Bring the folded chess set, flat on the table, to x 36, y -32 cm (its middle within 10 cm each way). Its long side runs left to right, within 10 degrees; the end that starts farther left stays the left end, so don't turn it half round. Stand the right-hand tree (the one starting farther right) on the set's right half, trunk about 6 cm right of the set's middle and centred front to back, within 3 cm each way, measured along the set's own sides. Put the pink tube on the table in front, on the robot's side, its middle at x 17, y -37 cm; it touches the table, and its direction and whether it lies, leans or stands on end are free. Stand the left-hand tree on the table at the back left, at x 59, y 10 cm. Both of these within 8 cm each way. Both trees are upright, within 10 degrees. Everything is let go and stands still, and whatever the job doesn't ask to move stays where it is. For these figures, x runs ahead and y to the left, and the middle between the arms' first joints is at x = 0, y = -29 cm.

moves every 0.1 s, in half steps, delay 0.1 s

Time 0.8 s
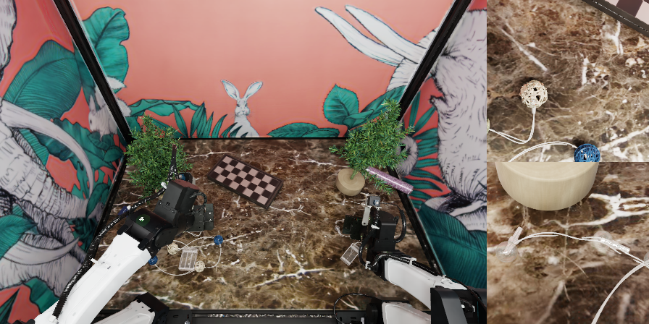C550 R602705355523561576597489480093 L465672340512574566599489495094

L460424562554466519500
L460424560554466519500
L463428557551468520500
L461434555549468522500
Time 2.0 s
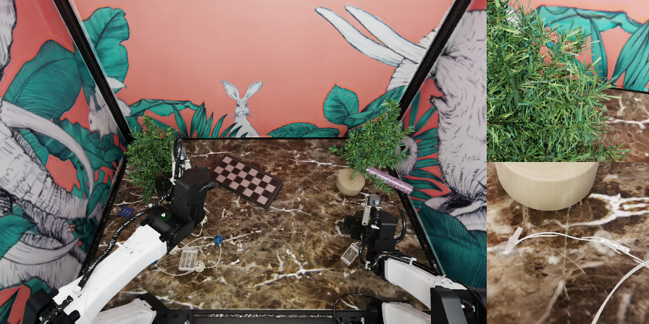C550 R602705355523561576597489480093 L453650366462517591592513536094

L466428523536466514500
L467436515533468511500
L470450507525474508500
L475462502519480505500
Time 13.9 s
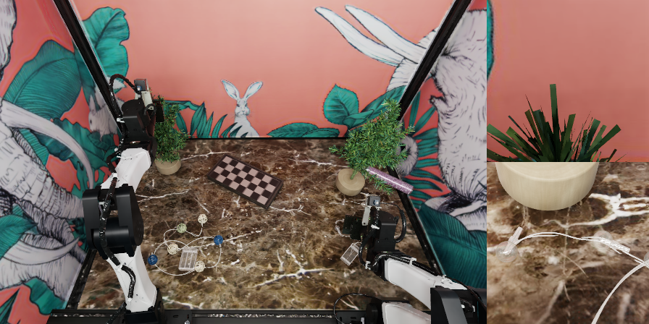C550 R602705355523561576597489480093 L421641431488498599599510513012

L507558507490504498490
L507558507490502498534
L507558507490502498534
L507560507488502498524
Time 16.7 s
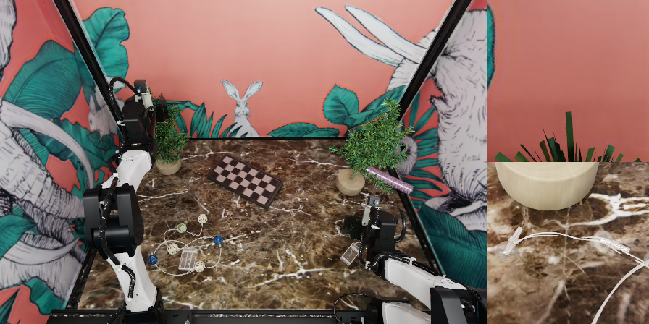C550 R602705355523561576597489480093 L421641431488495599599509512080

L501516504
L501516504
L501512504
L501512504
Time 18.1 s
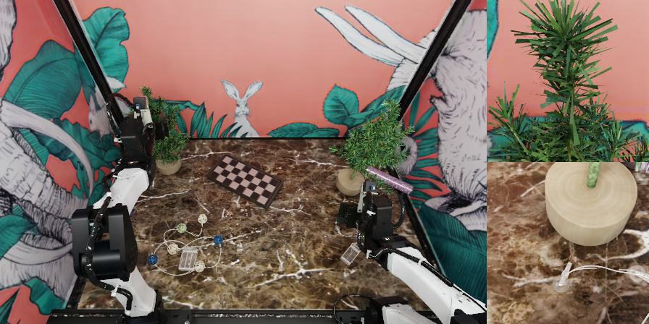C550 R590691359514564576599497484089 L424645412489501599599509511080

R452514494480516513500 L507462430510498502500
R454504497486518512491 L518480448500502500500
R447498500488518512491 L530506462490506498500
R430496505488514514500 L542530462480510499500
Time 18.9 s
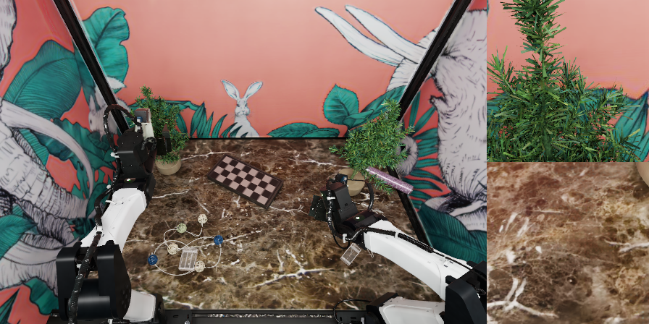C550 R566692361507576565597509479080 L431647398494511599599509505080

R448494506490514511500 L540532488478512497500
R451496504490514511491 L540528488478512497505
R446496506488514510491 L540524488478512497505
R429492511488512512495 L546524489476514496500
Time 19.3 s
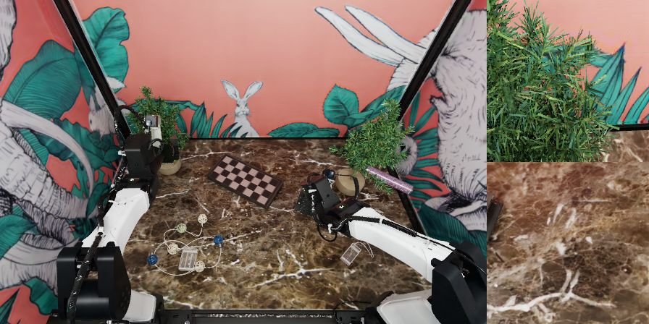C550 R555690363503579561596515476072 L436656396500526597600507498084

R446494510490512511500 L537510494484512497500
R449496504488512510500 L541518496480514497500
R441500501486512512500 L545532499474516496500
R433500501484510512500 L548538502472516496500
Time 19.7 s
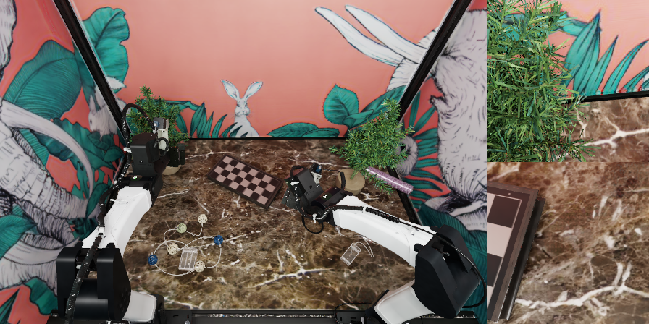C550 R543688366499581558593521472071 L442659394507536593599505491084

R434502497486508512494 L556554505466520497500
R442506493484508510494 L560566506462522496500
R461508490487508506500 L550550506470518497500
R473508490489506502500 L549554508468518497505
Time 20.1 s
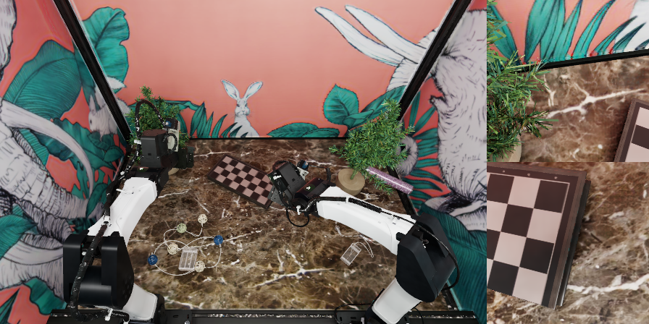C550 R532687367494584555591527469066 L449668395516551585598500481084

R483510489490506500500 L553556510466520497505
R489508492492504499500 L546544513472518496500
R493508495494504499500 L551554512468520495500
R497508493494502497500 L551560510466522497500
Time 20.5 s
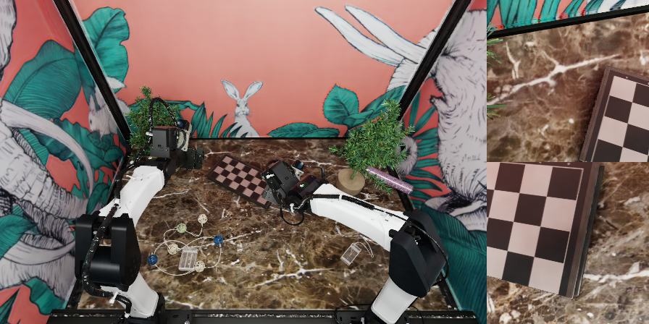C550 R530687366494585553590528466066 L455676396523563574597495474088

R499506494 L547546512472520496500
R499506496 L546550505472520498500
R499506496 L543546499472518498500
R499506496 L542538501476518498500
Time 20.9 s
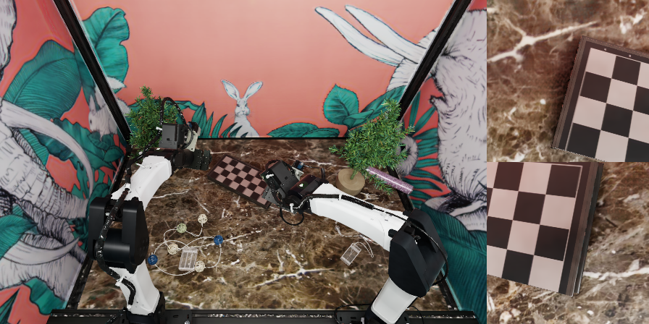C550 R530687366494585552590527466066 L460683398530572562594488469088

R499506496 L535532497480516499500
R499506496 L529528495482516499505
R499506496 L525524496484514499505
R499506496 L525520498486512500500
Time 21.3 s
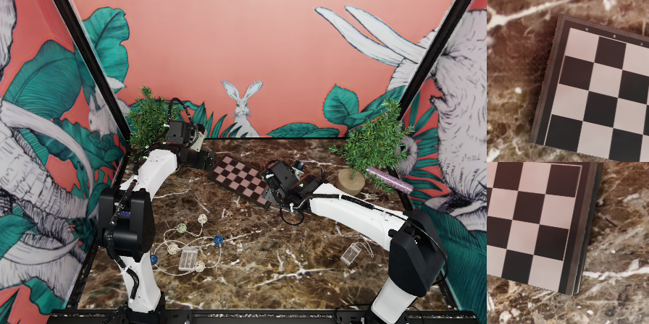C550 R530687366494585552590527466066 L464687399534577554592484465092

R500506498 L525520496488512500500
R502504498 L525520496488512498500
L523518496490512498500
L521518497490512498500
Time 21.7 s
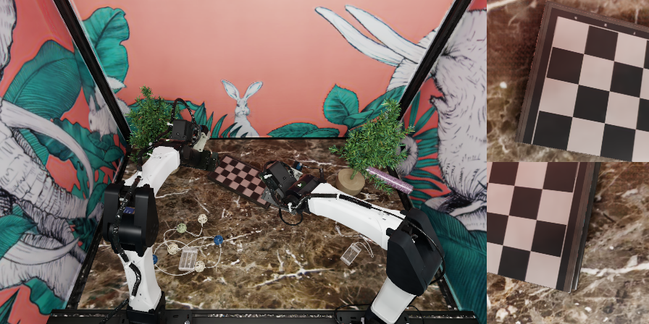C550 R529688365495586551590526465066 L466690399536580548591481464092

L519514497492510501500
L516508499494508501500
L514504498496508499500
L512502498498506500500
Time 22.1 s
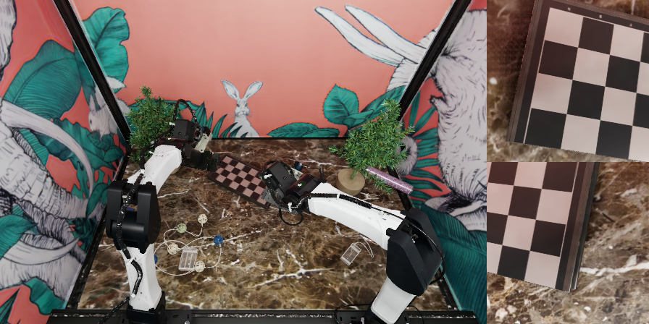C550 R529688365495586551590526465066 L467691398537581545591480463092

L510502500498506500500
L510504500498506500500
L510502500498506500500
L510502500
L510502502
L510502502
L510502502
L508502501
L510504502
L510504502
L508504501
L508502501
L508504501
L508504501
L508504501
L508504501
L508502501
L508502501
L506502499
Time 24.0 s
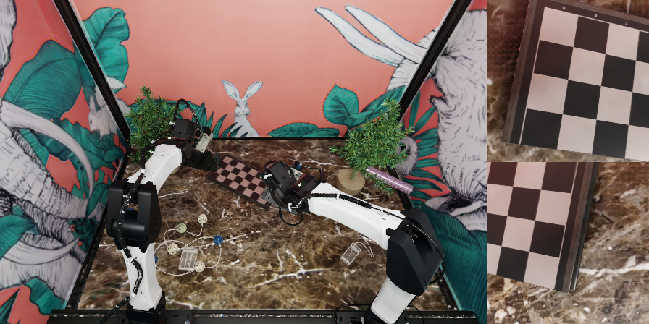C550 R530688365495586551590525465066 L467691398538581544590479462093

L506500499
L506500499
L506500499
R499514508 L506500499
R497528518 L506500499
R495550534 L508516511
R491566543 L508532526
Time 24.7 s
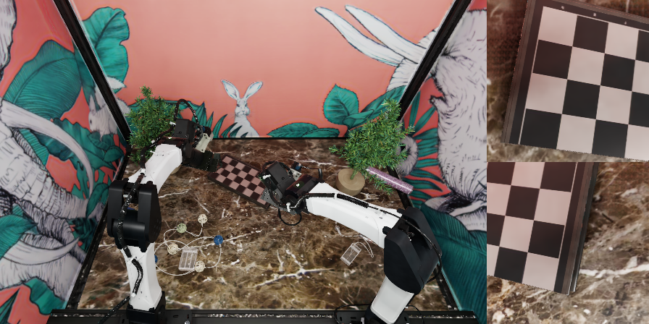C550 R529691367496586550590525465066 L467691398538581544590479461093

R496554538 L508532526
R496552536 L510542536
R495552534 L511546548
R495554534 L512542555508502499500
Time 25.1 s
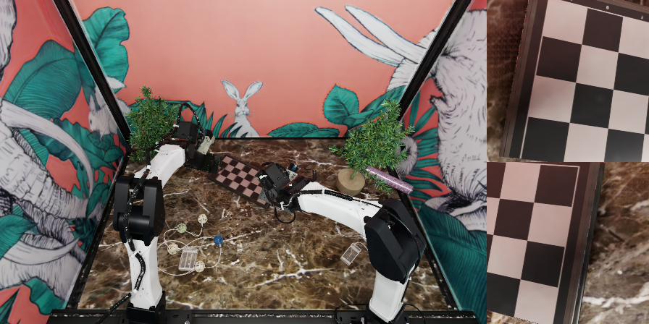C550 R528699373497586551590525464066 L468699402538583542590478462093

R495562534 L517552555508502499500
R494564536 L522556554506502501500
R496550528499494504500 L523538548508502499500
R496542528501494504500 L524534540508502499500
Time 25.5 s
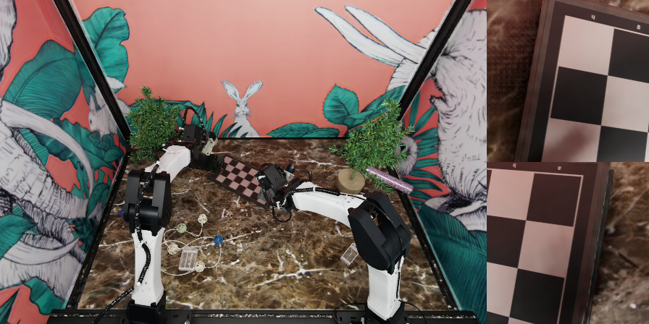C550 R528709378498586550590523463066 L470709410538583541590478461093

R494532525501494504500 L523530534506500501500
R493532521501496504500 L519524531506500499500
R494536513 L515526523506498501500
R492530511499496504500 L509526508
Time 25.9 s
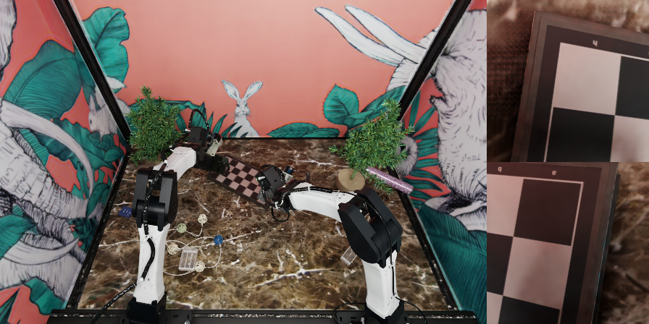C550 R528714381498586551590524463066 L473714413539582542589478459093

R491526509499494504500 L508528501500496502500
R489524504495494503500 L508534489495496503500
R488524502494494501500 L509540479491496503500
R485524504492494501500 L512538478491496503500
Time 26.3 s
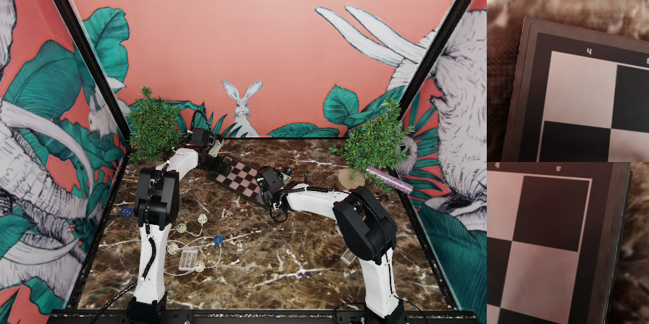C550 R526716383497585552590525464066 L475716412539582541589478459093

R483524503492494499500 L514530478493496503500
R482522499492494499500 L517520482
R483522495492494501500 L519518481495498503500
R483520493491494503500 L523520471492500501500
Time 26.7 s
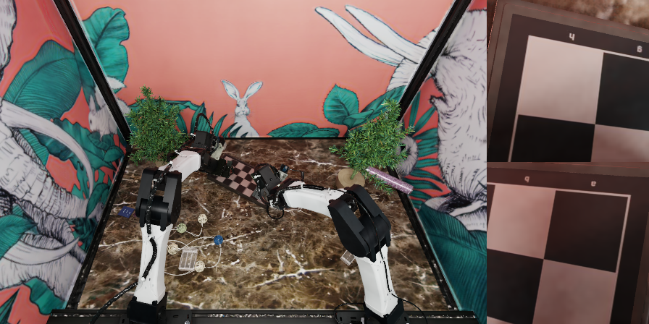C550 R524716386496585553589526464066 L477717412540582542589477460093

R479516491493492505500 L528520464490504500500
R482512485494488509500 L541518448488502498500
R483508481498482512500 L551516431488500496500
R492506472498476514500 L567512407486496496500
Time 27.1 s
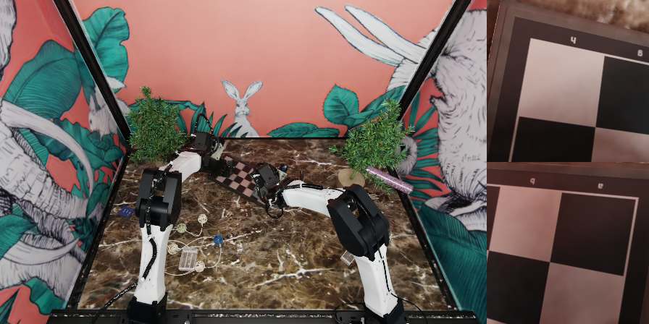C550 R524716386496585553590526464066 L477717412539580545590478462093

R500502464499470516500 L581508387485492494500
R493500467497470516500 L581508396483496493500
R490496464497466518500 L588504393483494489500
R482494463499460520500 L594500392486492486500
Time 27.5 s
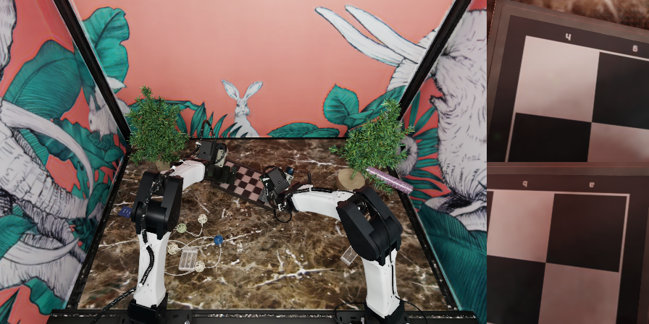C550 R530716382493585552591526469066 L481717403534581548593479470094

R476492462500460522500 L592498391486494486500
R474490457500456524500 L603494387486494484500
R467488454500452526500 L607490387489492480500
R458488457500454526500 L604490395489496478500
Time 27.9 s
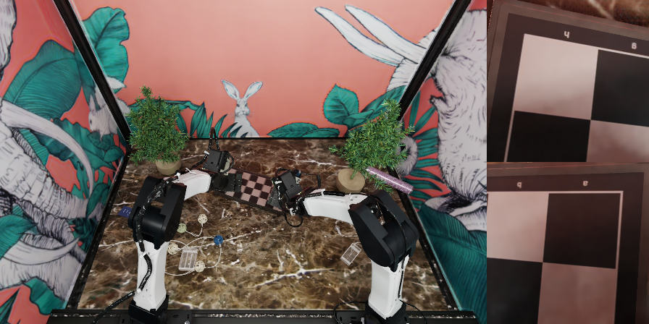C550 R538716378489585552594526476066 L486717392528581552596480481094

R463488452498452526500 L608486392491492478500
R463490450498450526500 L608484396492490476500
R457490451498452528500 L604484405494494477500
R453490452498454528500 L601482413494496475500
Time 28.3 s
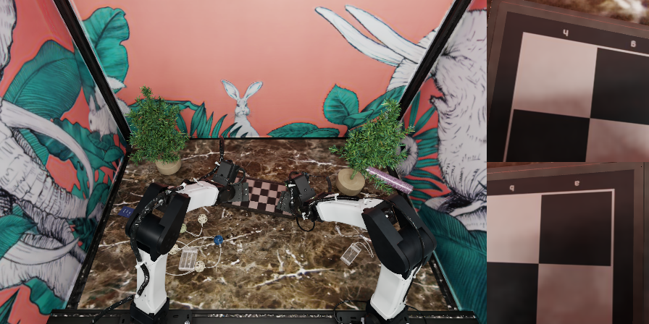C550 R545716374486586550595525483066 L492717381521582554598480493094

R445490453498454528500 L595482424496498475500
R443492452496454528500 L593480428496498473500
R440492454496456528500 L591480436496502473500
R437492453495458530500 L588480441496504473500
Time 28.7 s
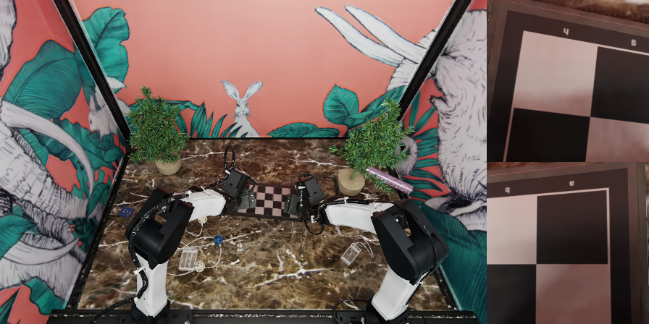C550 R549716372484585549596525489066 L496717374516581556598480502095

R435492453493460529500 L585478447498506473500
R435492453493460529500 L585478449498508473500
R433492453491460529500 L585478451498508473500
R433492453491462529500 L584478455498510473500
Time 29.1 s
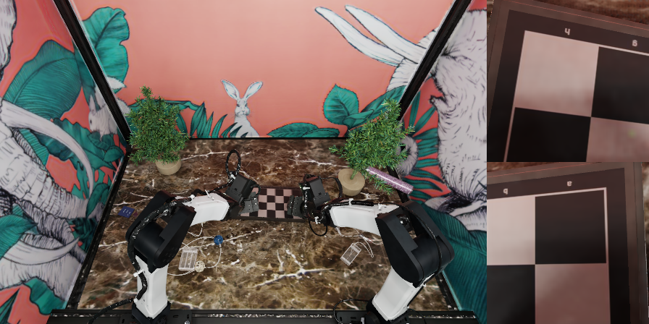C550 R551715371482585549597525493066 L498717371513581557598480507095

R431494452491462529500 L584476455498510471500
R431494450491462529500 L584476455498510471500
R429494452491464529500 L582476458498512471500
R428494454491464529500 L579476464498514473500
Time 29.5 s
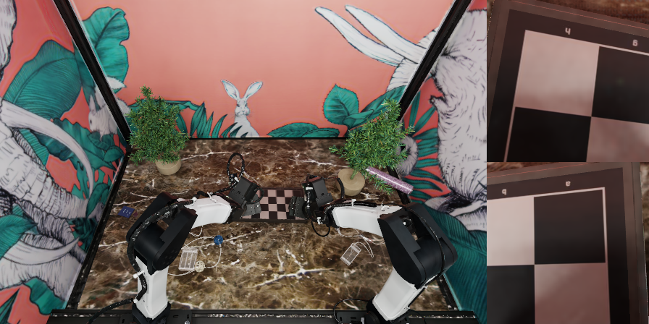C550 R552715371481585549597524495066 L499717369511582557597480510095

R426494454491466531500 L578476468500516474500
R424494455491466531500 L578476470500516472500
R424494455491466531500 L577476472500516472500
R424494455491466531500 L575476472500516474500
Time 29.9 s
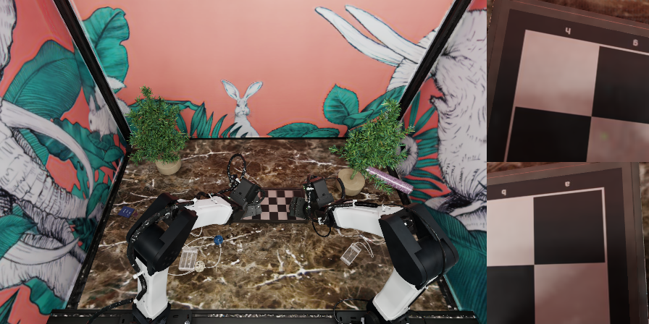C550 R552715370481585549597524495066 L499717368511582557597480511095

R424494455491466531500 L575476472500516474500
R424494455491466531500 L575476472500516474500
R424494455491466531500 L575476472500518472500
R424494455491468531500 L575476474500518472500
R444496461492472525500 L557480475499514480500
R463498466493478519500 L538484478500508486500
R489498470494484511500 L509486481501504494500
R514498476495492505500 L482490485502498502500
R526474476495492503500 L466472486
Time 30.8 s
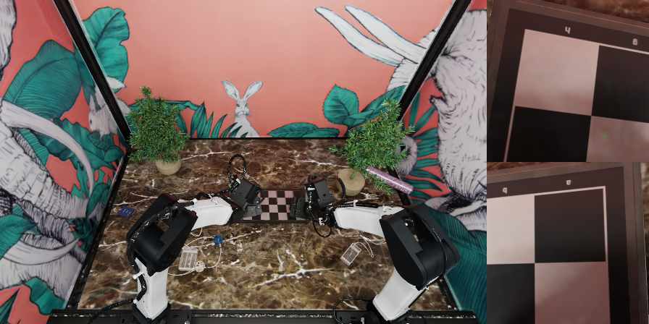C550 R553715369479586547597525497066 L499717367511582556597479511094

R534448475495492503500 L449454488501496504500
R532410479502494502500 L454418487
R522382479504494503500 L464390486503498505500
R530368491514496498504 L474388472512510502494
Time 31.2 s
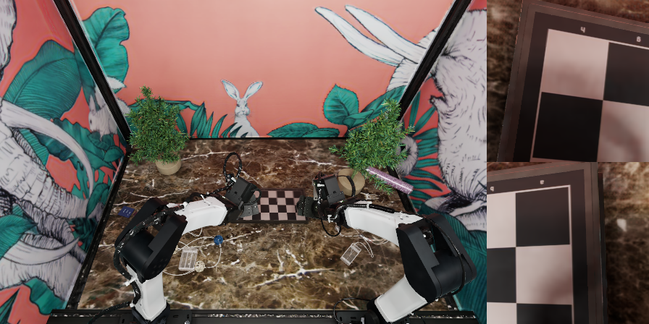C550 R558705368480585548597525496066 L496709365511582556597479511094

R551366496521498493500 L480394462522522501494
R566392492520502489506 L477424456524526502493
R566412492520502487500 L476454458522528503495
R558422495520502487500 L487470468522528503500
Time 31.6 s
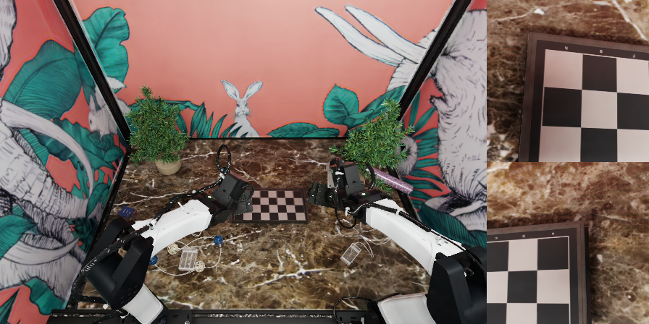C550 R566686369484579558597523496073 L492695360519576563597477498085

R541442496516500490500 L495476481518522501500
R540434500518500491500 L497470483523520498500
R542426503522500491500 L497464483525522496500
R550412502526502490500 L492462476527524496500
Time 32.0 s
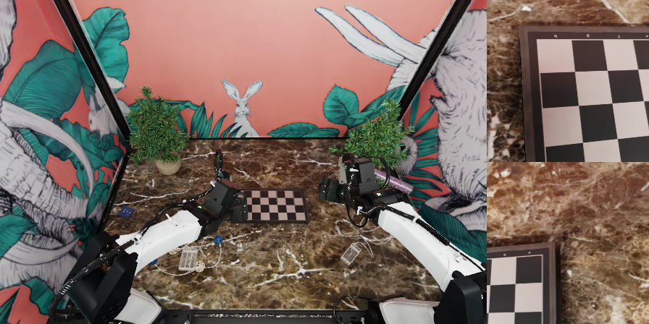C550 R573678369489576564598518495073 L490695356526572565596478485085

R538422502524500492500 L494462485525518496500
R538420502524500492508 L496460487525518496493
R540422502524500490508 L494464485525520496493
R548412504526502490500 L489464480527522494500
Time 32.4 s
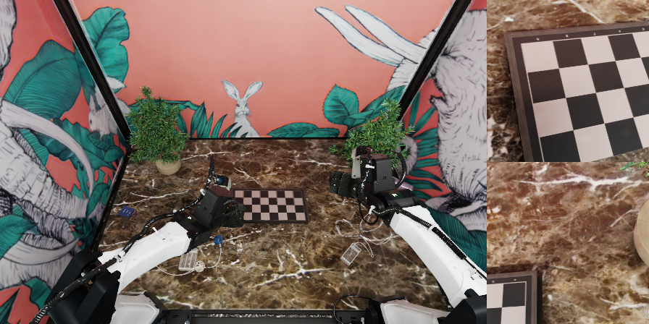C550 R580668370495570571599515493080 L489691352535565567594478473079

R536422502524500492500 L492466485525518496500
R536418504524500492500 L492462487525518494500
R536418502524500490500 L494462487525520494500
R544408505526500490500 L489462480527522494500
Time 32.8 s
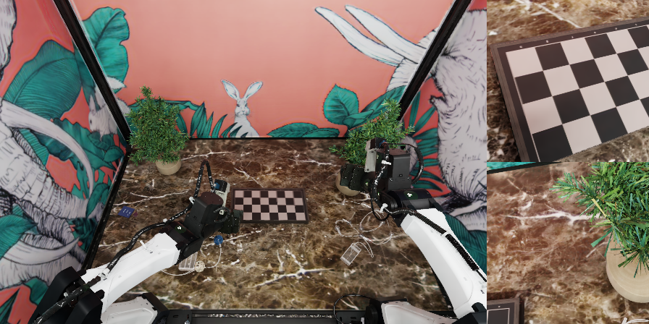C550 R587658371500563578599511491080 L488688349543559569590479461079

R532420501524498492500 L492466487523518494500
R530416501524498492508 L494464485525520494493
R530414501526496492508 L495464483525520494493
R538404504528498490500 L494460475527522494495
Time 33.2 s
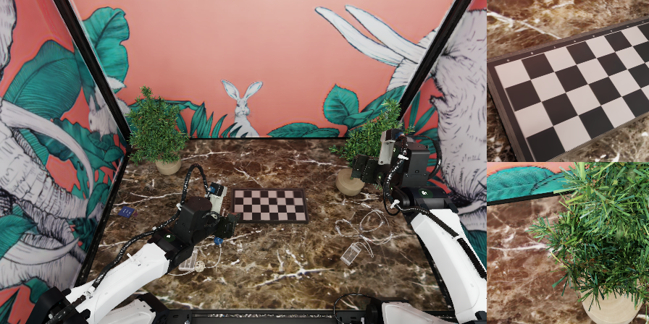C550 R594648372506556583599508488087 L486685346552551569585481450072

R526416502526496492500 L497462481523518494500
R524412502528496490500 L497462479525522494495
R524412500528496490500 L496466475525522494495
R528404500530498491500 L495468471527524494500
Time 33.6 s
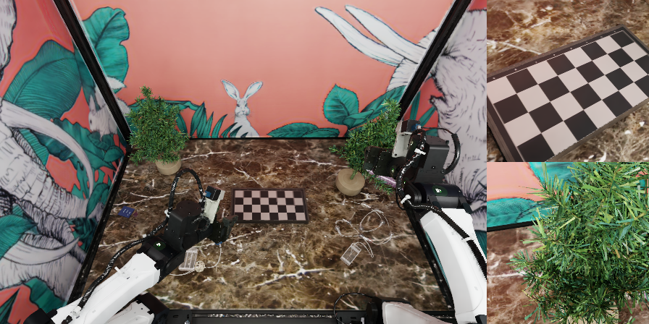C550 R601640373511550586599505484088 L485681343560544567579484440067

R518416501528496492500 L500470478523518496500
R512424500526494492505 L499470480523518496500
R510436500522494491505 L499474480523518496500
R511436498522496491500 L496476477523518496500
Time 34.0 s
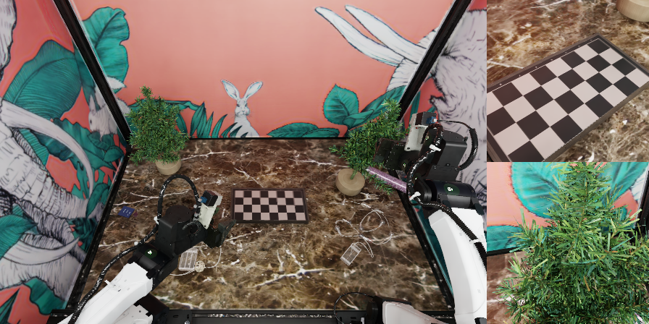C550 R605632373515543589598503482092 L485678340567537564572488432067

R506436499522496491500 L497476479523516496500
R502446498519494493500 L500480486519512497500
R502450498519494495500 L500482486517510497494
R502454498517494495500 L498484486517510497494
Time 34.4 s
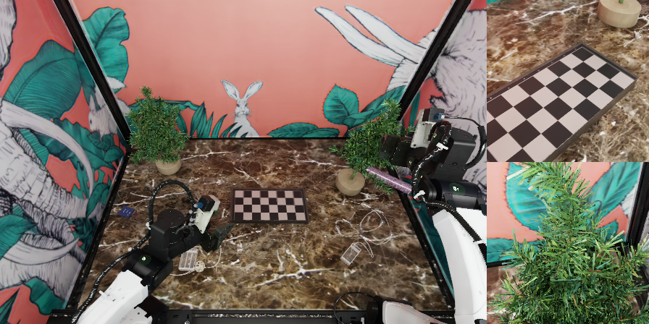C550 R607629373517540590598502481092 L485676338572532561567492426064

R500452498517494495500 L496482485519510495500
R498450498517494495500 L496482487519508495500
R498456500517494495500 L498484488517508497500
R496464499515494496500 L498484488517508497500
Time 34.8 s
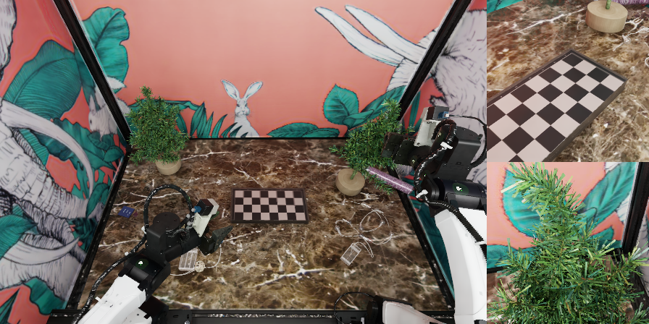C550 R608626373518538591598501481092 L485675336575528559563495423062

R494468499515492496500 L497486493515506496500
R494470499513492496500 L496490497511502498500
R494470499513492496500 L496492499509500497500
R492470499513494496500 L496490499509500497500
